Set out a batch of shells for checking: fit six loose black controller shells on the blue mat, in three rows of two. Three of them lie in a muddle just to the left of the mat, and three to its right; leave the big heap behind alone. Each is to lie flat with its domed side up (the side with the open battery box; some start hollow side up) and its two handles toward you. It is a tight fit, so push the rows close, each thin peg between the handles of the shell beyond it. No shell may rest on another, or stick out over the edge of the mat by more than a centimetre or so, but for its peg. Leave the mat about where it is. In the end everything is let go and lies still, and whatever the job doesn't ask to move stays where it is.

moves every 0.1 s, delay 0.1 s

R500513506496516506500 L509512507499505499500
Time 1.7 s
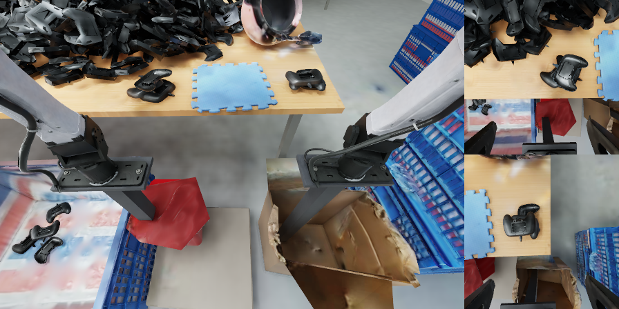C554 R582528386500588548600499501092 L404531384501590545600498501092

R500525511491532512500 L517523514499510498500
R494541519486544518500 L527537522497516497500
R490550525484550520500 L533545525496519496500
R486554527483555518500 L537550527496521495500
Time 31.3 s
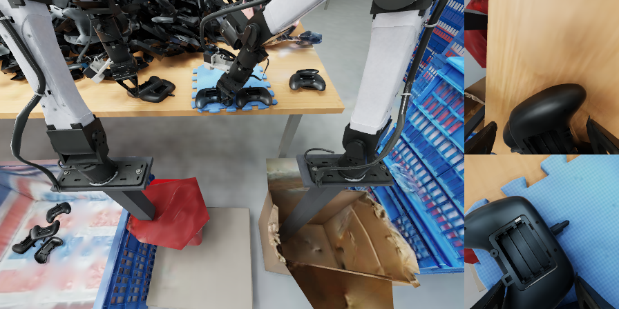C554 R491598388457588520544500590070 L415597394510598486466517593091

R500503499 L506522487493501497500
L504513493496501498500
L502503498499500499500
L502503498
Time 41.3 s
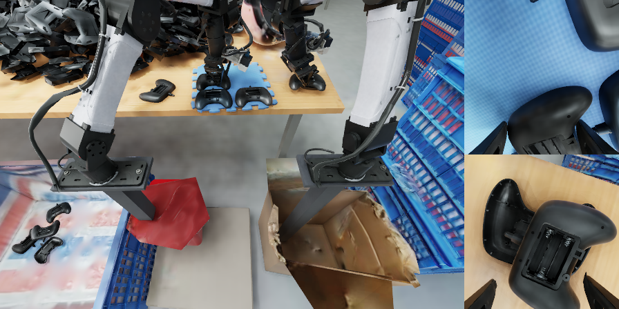C554 R558596413538592512532499405088 L489599413510599499464503407069

R495507499500500503500 L498501496
R495505500 L498501496
R496503500 L497501496
R496502500 L498501496
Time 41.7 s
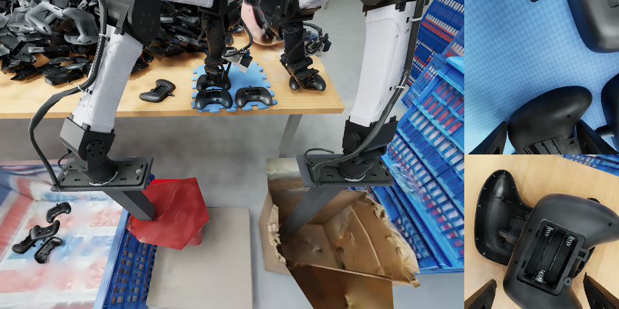C554 R558598412538592512532500405088 L489599414510599499464503407069

R496502500 L498501496
R496502500 L498501496
R496502500 L498501496
R496502500 L498501496
R496502500 L498501496
R496501500 L498501496
R497501500 L497501496
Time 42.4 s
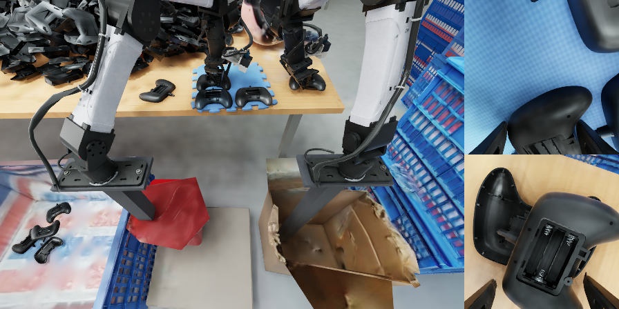C554 R558598412537592512532500405088 L489599414510599499464503407069

R497501501 L498501496
R497501501499499502495 L498501496499500501520
R497501501500499502495 L498501496499500501520
R497500501500499502490 L498501496500500501512
R497500501500499502490 L498501496
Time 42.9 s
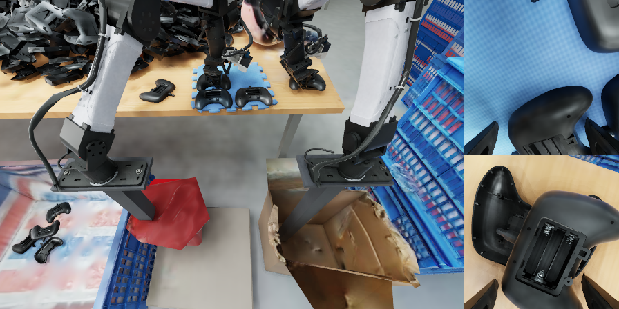C554 R558598412537592512532500405081 L489599414510599500464503407088

R497500501500499502490 L497501496
R497500500500499502490 L497501496
R497500500500499502490 L497501496
R498500501500499502490 L497501496
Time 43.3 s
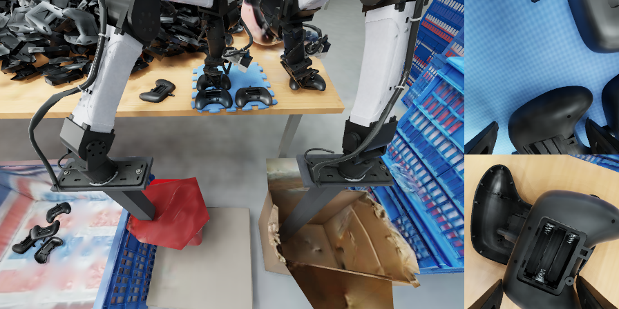C554 R558598412537592512532500405072 L489599414510599500464503407088

R497500500500499502495 L497501496
R497500500500499502495 L498501496
R497500500500499502495 L496495499500499500500
R497500500500499502505 L495490503502499499500
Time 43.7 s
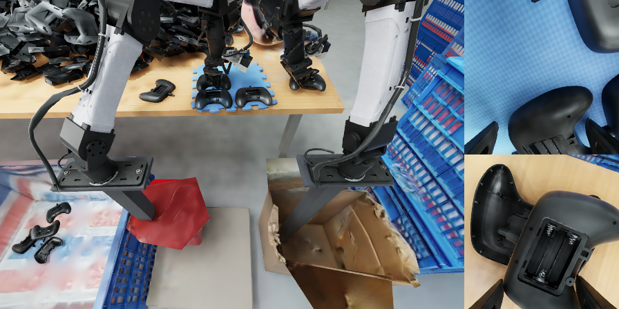C554 R558598412537592512532500405072 L489599414510599500464503407088

R496493504502500503500 L494468504503498497500
R495487507504501503500 L493447503505498495500
R490468507505501505500 L485435496503498493495
R485450508505502507500 L478426495503497490495
R469443511506500507500 L460434493503495488490
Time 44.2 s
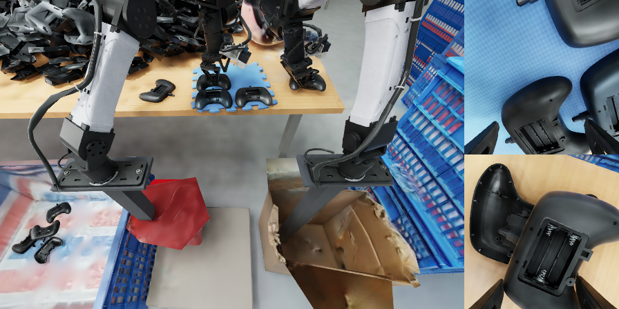C554 R557596411537593509532496405071 L485589410512599497465501406084

R456443515507499506500 L447451489501493488490
R438455515508496506500 L436470482497493489490
R428471515507495505500 L435481479496493489491
R424489511504494504500 L436487477497493488494
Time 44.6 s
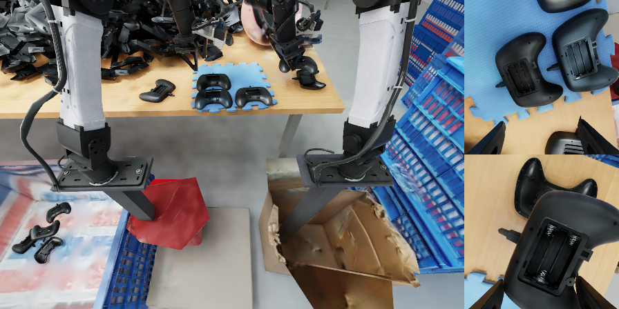C554 R539580415531594517538504408071 L465580406522597494475500403069

R424497509502495504500 L438487477498493487500
R430499509503496504500 L438489478500493486500
R434500509503496504500 L439492479502494485500
R448507507502497502500 L441499479503493486500
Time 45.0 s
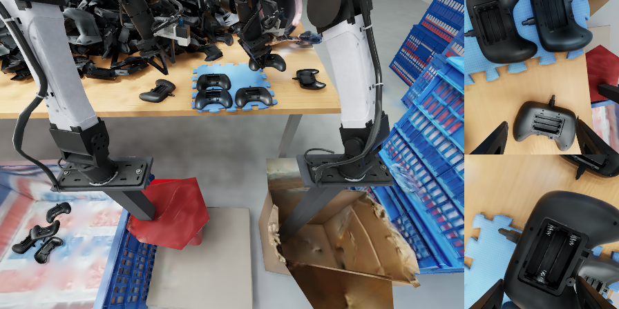C554 R514583416528594519547504412071 L442580399534594492487497401068

R459514505501498501500 L443505480504493487500
R479517502499500499500 L453517482503493490500
R493517501499501499500 L462527485501494493500
R499509501500503500500 L484521489501499495500
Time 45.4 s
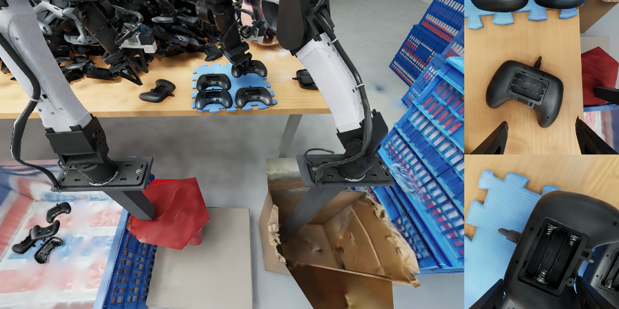C554 R504590416529594518550501413071 L423587393543590497498497400068

R501503501501503500500 L501514493500502497500
R501502501500501500500 L507509496500503497500
R501503501499498499500 L506507496499502498500
R502502502500498498500 L504505496
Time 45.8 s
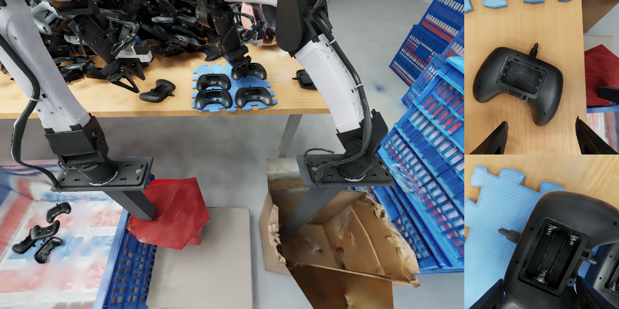C554 R504591416529594517548501413071 L422591393545589497497499400068

R504501503501498497500 L503504496
R504501503501498497500 L502504496
R504501503501498497500 L502503496
R503500503 L502503496
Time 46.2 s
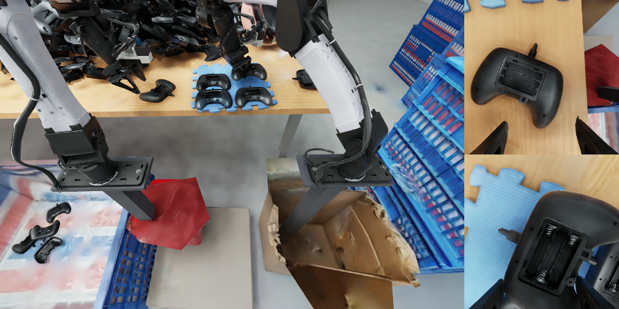C554 R504591416530594517549501413071 L422591393545589497496499400068

R503499503 L502503496
R503499503 L502503496
R503499503 L502502496
R503499503 L502502496
R503499503 L502502496
R503499503 L502502496
R503499503 L502502496
R502500502 L502502496
R502500502 L502501498
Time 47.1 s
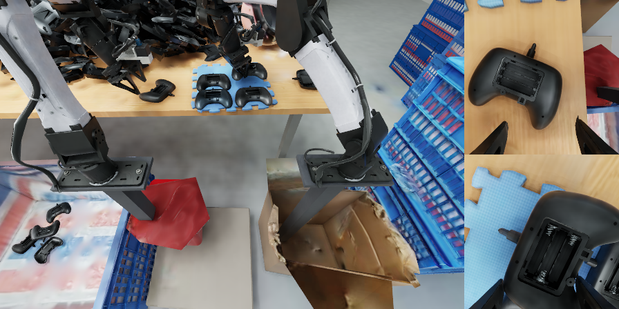C554 R504591417531593518550501413071 L423592392545589497496498400068

hold
hold
hold
R502494501503500500500 L498499507502500499500
R503488501506499499500 L496498514504501499500
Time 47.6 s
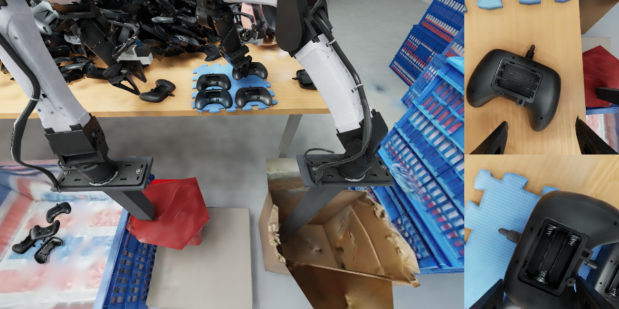C554 R505592417531593519550501414071 L423592392546589496496498400068

R504491500506499499500 L493507509503500499500
R503488501507499500500 L491514505502499499500
R499495498503499502500 L497516500500500499500
R496505495499500504500 L504518496498502499500
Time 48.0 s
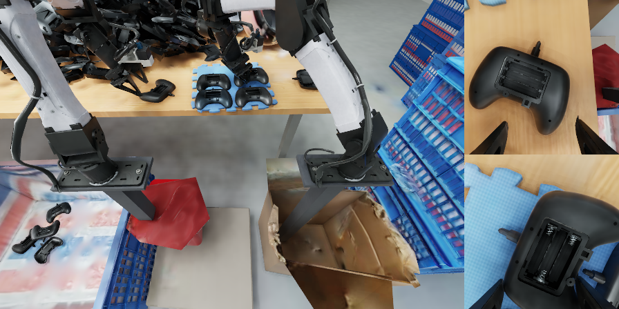C554 R506598416535591520551499414071 L422596393547588498495500400068

R495502495499500504500 L505513497
R494499496499500504500 L502509499
R494500496499500504500 L501505499
R494500496499500504500 L500503499
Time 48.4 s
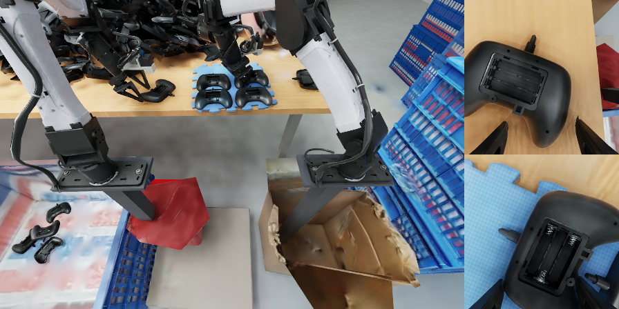C554 R506599416535591521552499414071 L423600393547588496494499400068

R495500496499501504500 L501502499
R495500496499501504500
R495500496499501504500
R495500496498501504500
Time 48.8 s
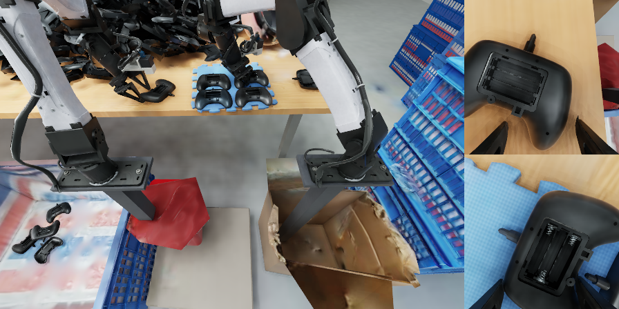C554 R506599416535591521552499415071 L423600393547588496494499400068

R495500496498501504500
R495500496498501504500
R495500496498501504500
R495500496499501504500
R495500496499501504500
R495500496498501504514 L500500500500500500495
R495500496498501504507 L500500500500500500495
R495500495498501504500 L499500500500500500490
R496501494497501504500 L499500500500500500490
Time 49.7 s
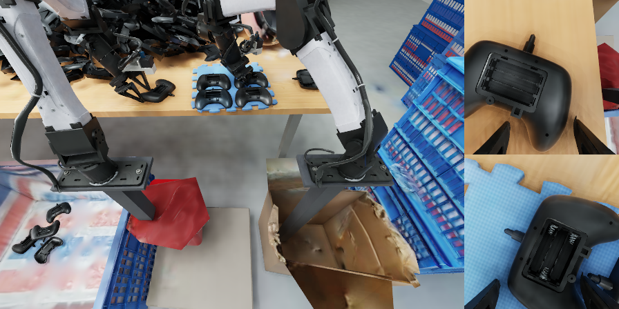C554 R506599417535591522552501415079 L423600393547588496494499400059

R496501494497501504500 L500500500500500500490
R496501494497501504500 L500500500500500500490
R496501494497501504500 L500500500500500500490
R496501494497501504500 L499500500500500500490
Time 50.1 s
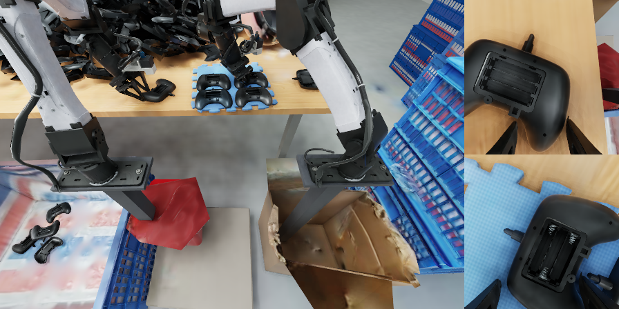C554 R506599417535591522552501415079 L423600393547588496494499400044

R496501494497501504500 L500500500500500500490
R496501494497501504500 L500500500500500500490
R496501494497501504500 L499500500500500500495
R496501494497501503500 L500500500500500500495
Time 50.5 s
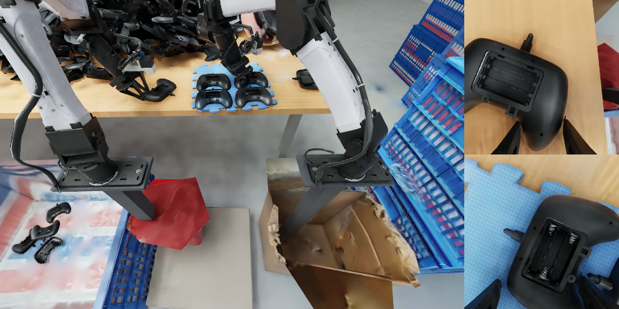C554 R506599417535591522552501415079 L423600393548588496494499400042

R497495497498502504500 L497495503502499502495
R498490501499502505500 L494490506503499503505
R497473499498500509500 L493474508501495506500
R494455497497497513500 L492457510500491509500
R506443492493488513514 L499444517497482515500
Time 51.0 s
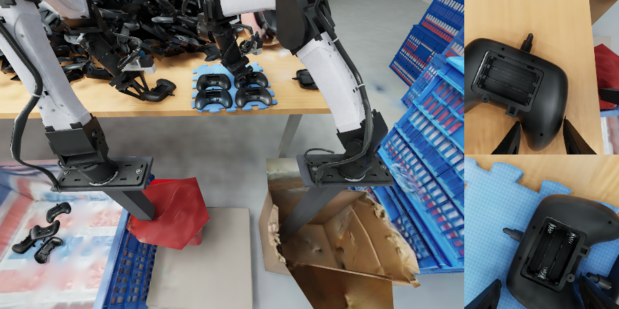C554 R506599414533593518553497415079 L423598392546588492496494400042

R518432494492479512514 L506437524497475520500
R539437497491467511507 L520452530494466523500
R553453497490458509500 L527470533492459525500
R561471497490452508500 L532480533494452525500
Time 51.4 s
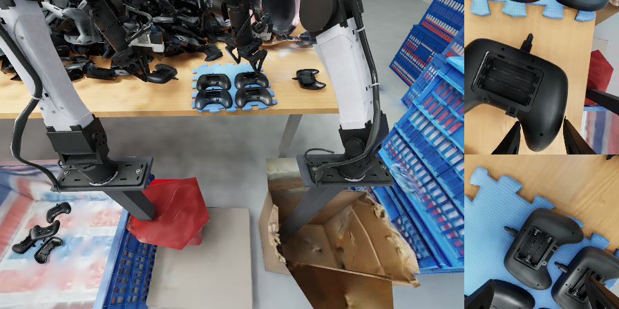C554 R516583413520597515572496431091 L432583399530595495518489402042

R562480494491448507500 L532486534497447525500
R559484493494445507500 L532487533503443523500
R556485493498444508500 L533484535509440521500
R554486494502444508500 L536481534516438516500
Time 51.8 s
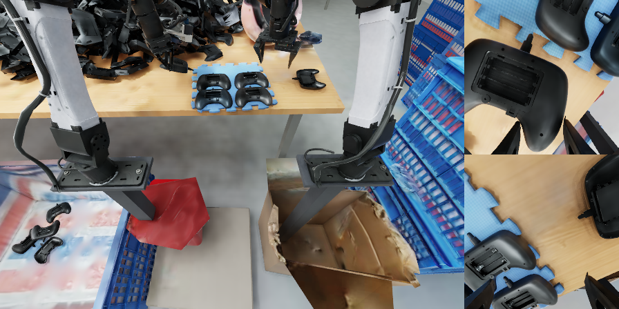C554 R539582411507599510595496471091 L449581408510600501560495420042

R553489494505444507500 L538479535521436512500
R552494495508447506500 L538478531525436506500
R550500496510450504500 L539477531529436502500
R544507496510461502500 L539480534530436496500
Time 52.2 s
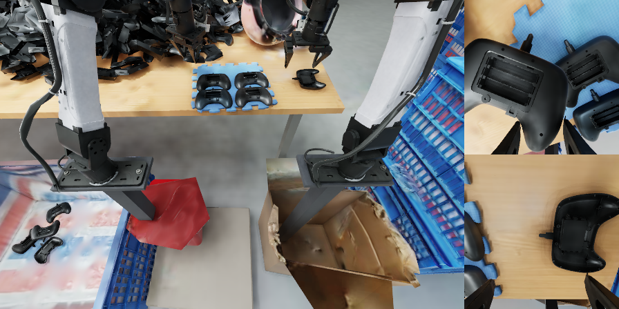C554 R560584410496599515599501516091 L467578414496598520592512462042

R537513496510471501500 L541482541533437492500
R515514496505479502500 L539491548531442488500
R497513496501485502500 L536498551530447486500
R489506500502490503500 L526508545524458489500
